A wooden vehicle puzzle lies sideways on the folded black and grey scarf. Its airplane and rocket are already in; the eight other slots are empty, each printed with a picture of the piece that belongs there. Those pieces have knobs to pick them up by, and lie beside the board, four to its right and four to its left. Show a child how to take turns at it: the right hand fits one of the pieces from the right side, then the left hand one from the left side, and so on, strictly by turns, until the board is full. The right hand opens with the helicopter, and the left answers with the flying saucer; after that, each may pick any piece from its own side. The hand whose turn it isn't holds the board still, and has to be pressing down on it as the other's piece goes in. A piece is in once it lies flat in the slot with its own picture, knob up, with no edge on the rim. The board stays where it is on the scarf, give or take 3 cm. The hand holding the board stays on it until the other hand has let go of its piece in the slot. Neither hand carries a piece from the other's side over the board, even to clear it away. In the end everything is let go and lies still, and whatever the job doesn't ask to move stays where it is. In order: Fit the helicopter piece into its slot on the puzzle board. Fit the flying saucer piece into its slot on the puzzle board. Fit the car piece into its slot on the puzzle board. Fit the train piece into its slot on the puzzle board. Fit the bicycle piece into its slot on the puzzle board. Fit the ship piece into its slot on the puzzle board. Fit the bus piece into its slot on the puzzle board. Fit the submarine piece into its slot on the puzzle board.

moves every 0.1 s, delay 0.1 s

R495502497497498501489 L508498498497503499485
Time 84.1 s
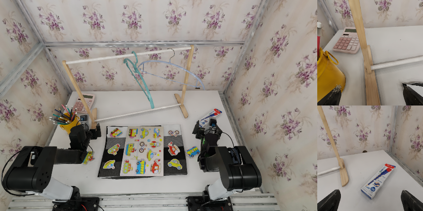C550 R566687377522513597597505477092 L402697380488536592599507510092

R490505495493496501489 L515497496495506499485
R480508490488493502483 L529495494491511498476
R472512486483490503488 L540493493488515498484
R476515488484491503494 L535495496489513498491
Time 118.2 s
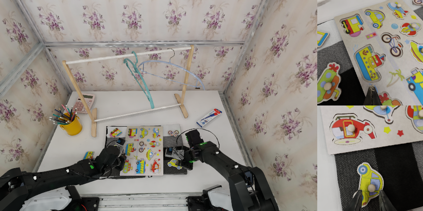C550 R525712330455589511518497598027 L456707340534570563590496456000

R491482510508499507500
R491482510508499506500
R491482511508499506500
R492484510507499506500
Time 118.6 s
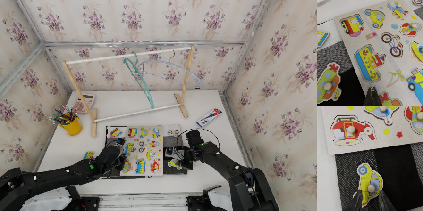C550 R525711330453588513517495598027 L456707340534570563590496456000

R494488508505499504500
R496493506503499502500
R498495505
R499496504
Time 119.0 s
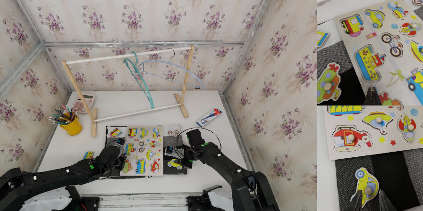C550 R523708331450585516517492598027 L456707340534570563590496456000

R500497502
hold
hold
hold
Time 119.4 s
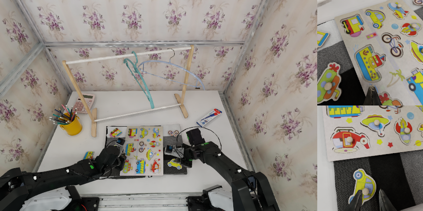C550 R523707332449585517516490598027 L456707340533570563590496457000

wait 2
R502509498496501499500 L501505498498500502500
R503517496493501498500 L502509496496501503500
R503522494490501497500 L502511497496501504500
R503523492490501497500 L502510498496501504500
R502517494493500498500 L503505500498500503500
R501512496495500498500 L504502501
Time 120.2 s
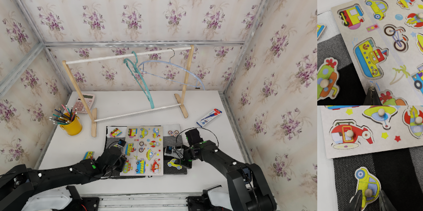C550 R524712331452587510516498599027 L455712339530574560590498457000

R501509496496500499500 L505499502499500501500
R501508496497500499500 L505498504
R501506497 L505498504
R501506497 L505499503499500501500
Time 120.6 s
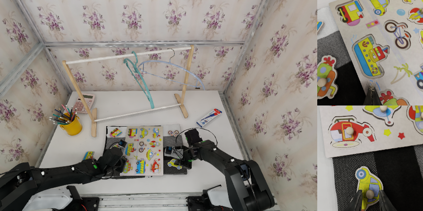C550 R524713331452588508516500599027 L455713338529575560590499457000

R501507497 L504500502
R501508496497500499500 L503501502
R501507496497500499500 L502503500
R501506496 L501504499
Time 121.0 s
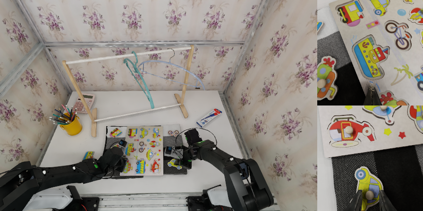C550 R524714331453588507516501599027 L455713339528575560590500457000

R501504496498500499480 L500507497
R501504497498500499480 L499509496
R501503497499500500490 L498512495
R501501498499501500495 L497514493
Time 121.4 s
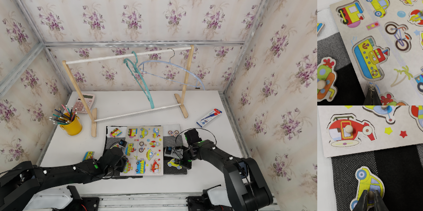C550 R524714331453588507516501599012 L455713339529574561591499458000

R500497498502500500495 L497513493497501501500
R500494499504500501495 L496512493497502502500
R500479499507500502490 L496512492496502503500
R501467498509501503490 L496512492495502503500
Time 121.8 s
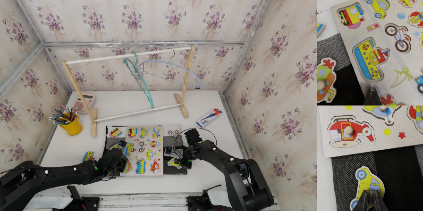C550 R524713331452587509516499599012 L456713339530572563591499458000

R498470500506505502490 L496512492495502503500
R494477504502509501490 L496512492495502503500
R488486513498517500490 L497512492495502503500
R484488520497523499490 L496511492496502504500
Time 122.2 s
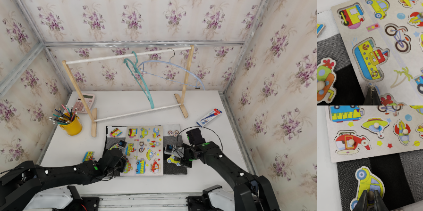C550 R522705332450585517519492598012 L456714339530572563591499458000

R478488531498529499490 L496511492496502503500
R474487540499532500490 L495510493496501503500
R482489535501526500490 L495510493496501503500
R482490537502528501490 L496509494496501503500
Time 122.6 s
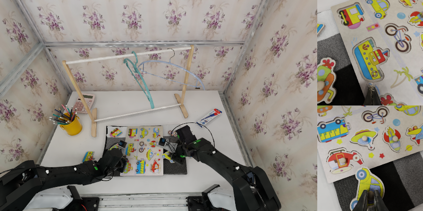C550 R514703337455587521538497593012 L456714339530572563591499458000

R480490538502529501490 L496509493496501503500
R472491542502531501490 L496509494496501503500
R470490546503533502490 L496508494496501503500
R471491548504535503490 L496508494496501503500
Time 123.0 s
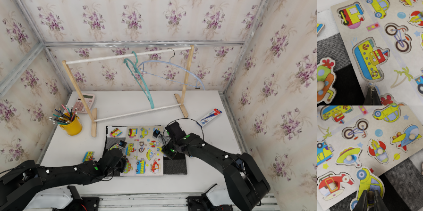C550 R507703345463588528557498582012 L456714339530572563591499458000

R472493547504536503490 L496508494496501503500
R472495546504536503490 L497508493496501503500
R471496546505535503490 L496508494496501503500
R472498545505535503490 L496508494496501503500
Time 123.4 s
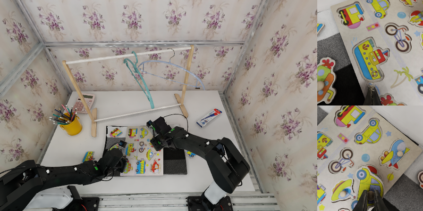C550 R496704356472589537578499562012 L456714339530572563591499458000

R475500543505534503490 L496507494496501503500
R485499531504527502490 L497508493496501503500
R489501526503525501490 L497508494496501503500
R492503522503523500490 L496508494496501503500
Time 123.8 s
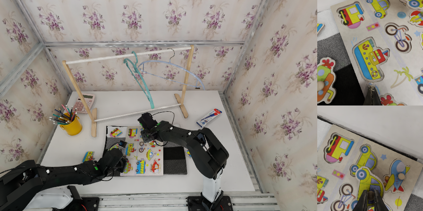C550 R486705367481588544592500540012 L456714339530572563591499458000

R490504522503522500490 L496507494496501503500
R495503516503518499490 L496507494496501503500
R498503513503516499490 L496507494496501503500
R499502512503514499490 L496507494496501503500
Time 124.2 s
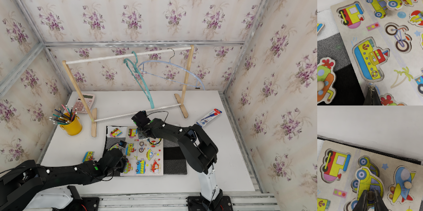C550 R482707372487588546597501525012 L456714339530572563591499458000

R497503513504513499490 L496507494496501503500
R497503512504512498490 L496507494496501503500
R499502509504510498490 L497507493496501503500
R501502507503508498490 L497507493496501503500
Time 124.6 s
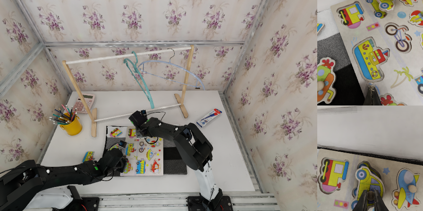C550 R480709374491588547599501516012 L456714339530572563591499458000

R503503506503506497490 L496507494496501503500
R503505506502505497490 L496507494496501503500
R502504506503504497490 L496507494496501503500
R502501506503504497490 L496507494496501503500
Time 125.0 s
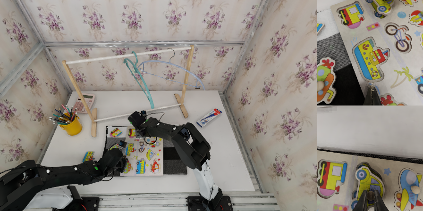C550 R480711374493588546599500513012 L456714339530572563591499458000

R502498506504503498490 L496507494496501503500
R502497506504503498490 L496507494496501503500
R502497506504503498490 L497507493496501503500
R502497506504503498490 L497507493496501503500
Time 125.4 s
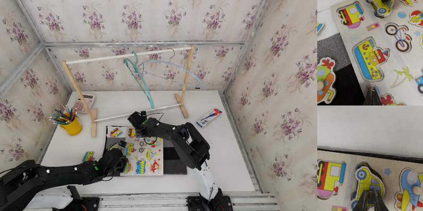C550 R480712375494588546599500513012 L456714339530572563591499458000

R501497505504503498490 L496507494496501503500
R500498504503502499490 L496507494496501503500
R500499502 L496507494496501503500
L496507494496501503500
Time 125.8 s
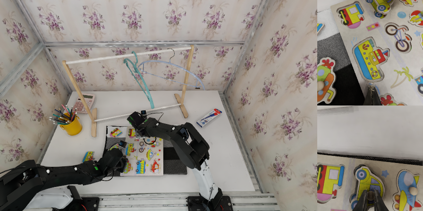C550 R480711376497587549599498511012 L456714339530572563591499458000

L496507494496501503500
L496507494496501503500
L496507493496501503500
L496507493496501503500
R497501501500499501490 L496507494496501503500
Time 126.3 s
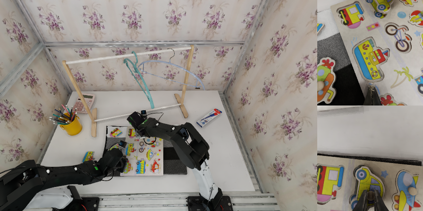C550 R480711376497587550599498510012 L456714339530572563591499458000

R494501502501498501490 L496507494496501503500
R495502501 L496507494496501503500
R496502501 L496507493496501503500
R497501500 L496507494496501503500
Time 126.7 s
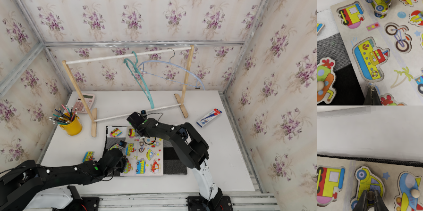C550 R480711376496586550599498510012 L456714339530572563591499458000

R498502499 L496508494496501503500
R499503499 L496507494496501503500
R500503498 L496507493496501503500
R500504498 L496507493496501503500
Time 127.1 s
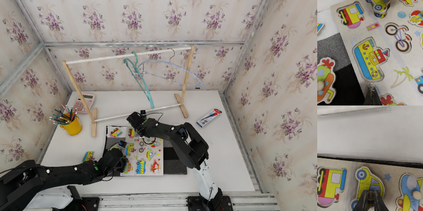C550 R479711377495586551599499511012 L456714339530572563591499458000

R501504497 L496507494496501503500
R501505497498498498490 L496507494496501503500
R501505497 L496507494496501503500
R501505497498499498490 L496507494496501503500
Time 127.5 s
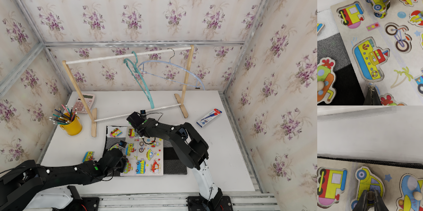C550 R479712377495586551599499511012 L456714339530572563591499458000

R501504497 L496507494496501503500
R501503497 L496507494496501503500
R501503497 L497507493496501503500
R502505497 L496507493496501503500
R502506497498499498490 L496507494496501503500
R502505497 L496508494496501503500
R502505497 L496507494496501503500
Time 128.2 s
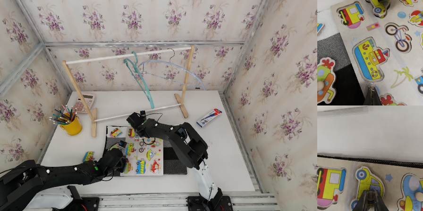C550 R479713377496586550599498511012 L456714339530572563591499458000

R502504498 L496507494496501503500
R502504498 L496507494496501503500
R502504498 L496507494496501503500
R501503497 L496507493496501503500
R501503498 L497507493496501503500
R501503498 L496507493496501503500
R501503498 L496507494496501503500
R501503498 L496507494496501503500
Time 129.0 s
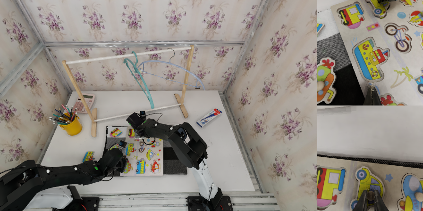C550 R479713377496587550599497512012 L456714339530572563591499458000

R501503498 L496507494496501503500
R501502498 L496507494497501503500
R501502498 L496507494497501503500
R501502498 L496507494497501503500
R501502498 L496507494497501503500
R501502498 L496507494497501503500
R501502498 L496507495497501503500
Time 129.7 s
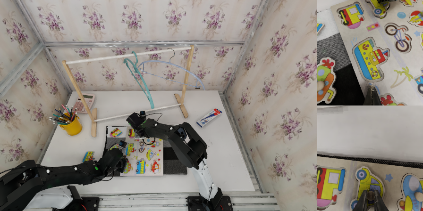C550 R479714376497587549599497512012 L456714339530572562591499458000

L496507495497501502500
L496507495497501502500
L496507495497501502500
L497507494497501502500
R500500500500500500515 L497507494497501502500
R500501500500500500515 L497507494497501502500
R500500500500500501513 L496506495497501502500
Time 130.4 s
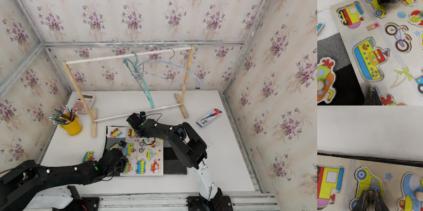C550 R480714376497587548599496512019 L456714339530572562591499458000

R499497502 L496506495497501502500
R498490502503500503500 L496506495497501502500
R498482503504500504500 L497506494497501502500
R498475503505500505500 L498505495498501502500
R497466504506500506500 L498503496
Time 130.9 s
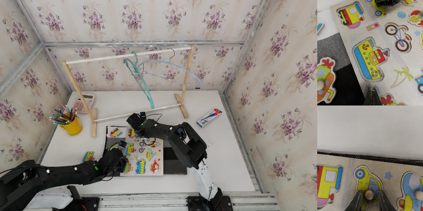C550 R480715376497588548599496512025 L456714339530572562591499458000

R497459504507500507500 L500489499502501497500
R496453505509500509500 L502476502506501493500
R501453500508500508494 L502462502510501488500
R505458494506499506494 L504448506516500483500
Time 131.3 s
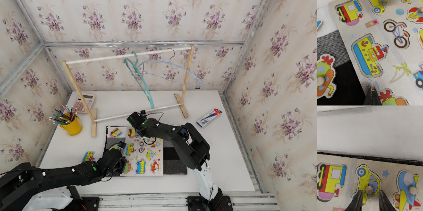C550 R480709375495587550599499512025 L455714337532574560590497456000

R512464484504498505489 L505446518514500485514
R519469475503497504492 L506446530511500489508
R515474480503498503500 L508454532510499492505
R514479480504498504495 L510454538508502494500
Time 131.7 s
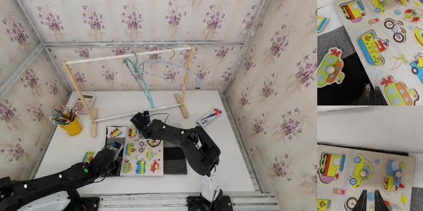C550 R485704368493587550599500514013 L451710335535574558589493455009

R514484479504498504495 L508454543507504496505
R519490474503498504500 L505454549506503497505
R517491476504498505493 L503456555507505498510
R514493479505498506493 L501461558506507500507
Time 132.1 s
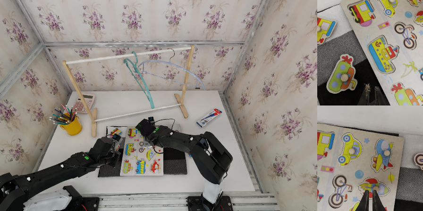C550 R494705357494588546599498517000 L448707343532581549589492455013

R511495483506498506500 L498465557507507501500
R507498487506498507500 L497468560508508502506
R503499492506498507500 L496471561508509502506
R500499496506499507500 L495474562509508503500
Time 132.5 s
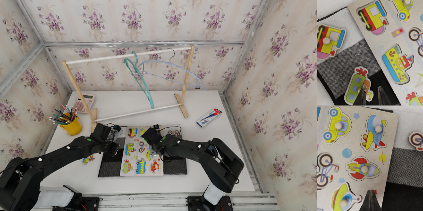C550 R500710349494589545598498519000 L444707351529588538588492452021

R495492502506499507500 L495478561509508504507
R491486507507500508500 L496480557510508504507
R490482509507500508500 L496481555511507504500
R491482509507500507500 L495480552512505503500
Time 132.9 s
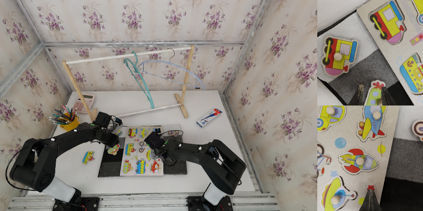C550 R501713347493589545598498520000 L441710361526593527585492447028

R493483508506500506500 L498477546514504501500
R493484507506500506500 L499478544515503501500
R494486506505500505500 L500479543515502501500
R496492505503500503500 L500480544515501501500
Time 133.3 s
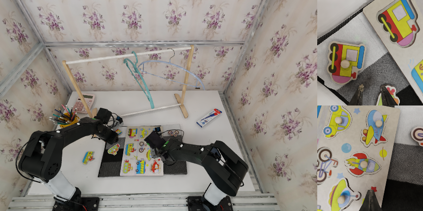C550 R500710348489587548598502520000 L439711364523595521582492444028

R499497502 L500481545516501500500
L499480546516501500500
L499480546517501501500
L499480547517500501500
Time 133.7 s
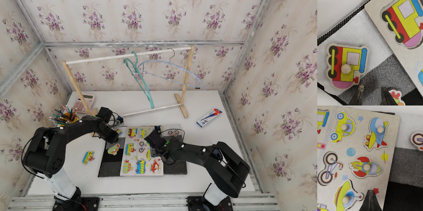C550 R499708349487586550598503520000 L438713365522596517581492442028

L500478544517500500500
L500477543518499500500
L500476542518499500500
L500476541518499500500
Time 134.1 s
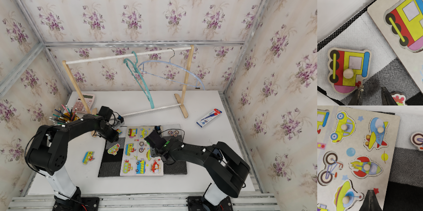C550 R499708349487586550598503520000 L438714367522596517581492442028

L500476541518499500500
L500476542518499499500
L501478538517499499500
L501483531515499499500
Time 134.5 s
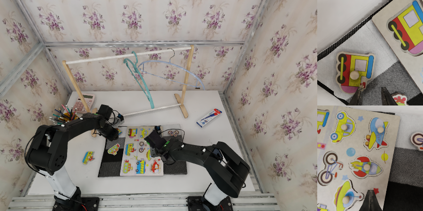C550 R499708349487586550598503520000 L437711371521595522581496441028

L502489522511499499500
L502491515508500499500
L502493510506500499500
L502494506504500499500
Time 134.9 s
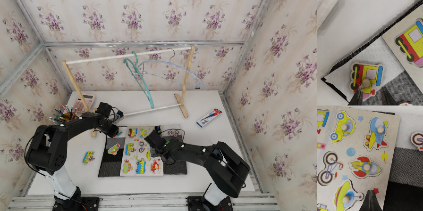C550 R499708349487586549598503520000 L437710375521594528581500442028

L502495503
L501496501
L501497499
L501498499
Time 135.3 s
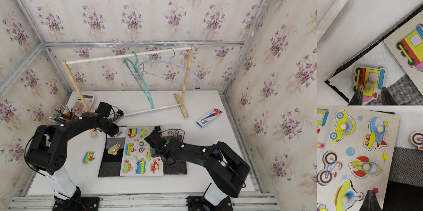C550 R499709349487586549598503520000 L438709377521593531581501442028

L501498499
hold
hold
hold
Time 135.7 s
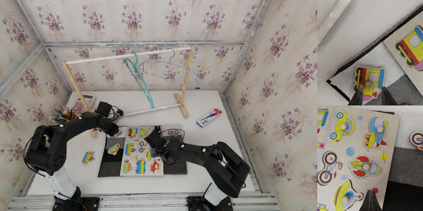C550 R499709349487586549598503520000 L438709377521592532581501442028

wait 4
R501506501499500499500 L498500502
R501512502498500498500 L495500505498500500500
R501514502498500497500 L495504504497500500500
R500516501498500497500 L496510503496500501500
R499513502 L497520499494500501500
R498509503499500499500 L498527496491501502500
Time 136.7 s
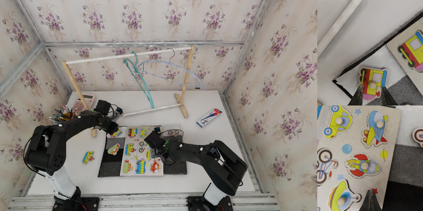C550 R500711348490587548598500520000 L437707379521592533582501442028

R498508502 L498525496492501501500
R499508502499500499500 L498520497494501501500
R498508502 L498515498495501501500
R498508502499500499500 L499514498496501501500
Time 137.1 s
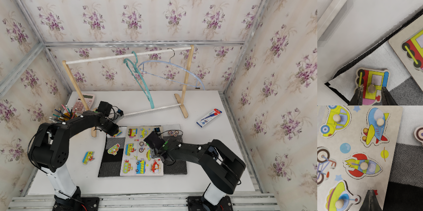C550 R500713348490588547598500520000 L437711378520594528582500442028

R499508502 L499514498496500501500
R499508501 L498513498496500500500
R499508501 L498513498496500500500
R500510500 L499513498496501501500
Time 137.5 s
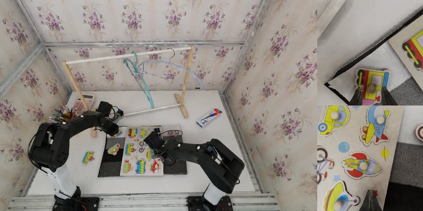C550 R500713349491588547598499520000 L437711378520594528582500442028

R502512498 L499514498496500501500
R503515496 L499512499496500500500
R505517494 L499507500498500500495
R505517495 L499504500498500500495
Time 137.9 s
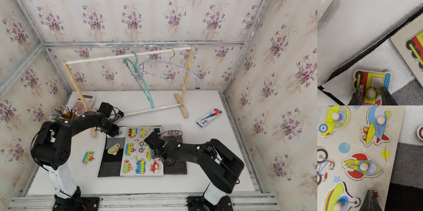C550 R500714348490588547598500520000 L437714377520595526582499442028

R504514496 L499504500498500500480
R504514496 L499504499498500500482
R505514495497501498500 L499503499499500500492
R505514495497500498500 L498501499
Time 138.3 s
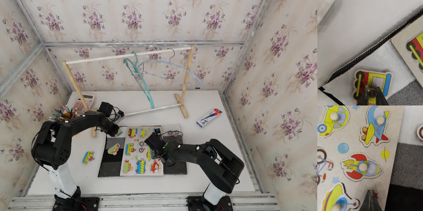C550 R500715349490587549598500520000 L437714378520595526582499442012

R505514495497500498500 L499497498500500499495
R505514494497500498500 L499493498501500499495
R505513494497500497500 L499480497503501499490
R505513493496500497500 L499466498505501499490
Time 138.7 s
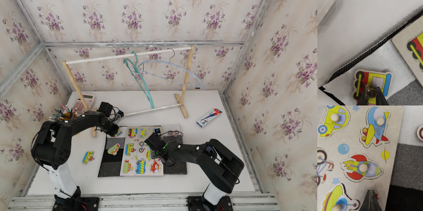C550 R500715349489586549598501520000 L437714378520595525582498442012

R506513493496500497500 L504462498505497499490
R506512493496500497500 L509463501505492498490
R506512493496500497500 L518470502504484499490
R506512492496500497500 L524478500502478499490
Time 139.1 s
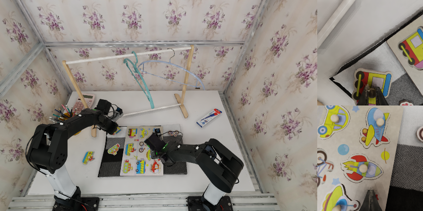C550 R500715350489586550598501520000 L437707378520594529584499445012

R506511492495500497500 L531483499501473499490
R506511492495500497500 L533485501501469499490
R506511491495500497500 L532491503501467499490
R506511491495500497500 L530500503501466500490
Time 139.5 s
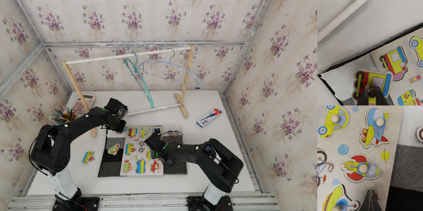C550 R500715350489586550598501520000 L449702377515593533593498463012

R506511491495500497500 L516506501500473501490
R506511491495500497500 L512510500500474502490
R506511491495500497500 L511508501500476501490
R506511491495500497500 L513507504502477501490
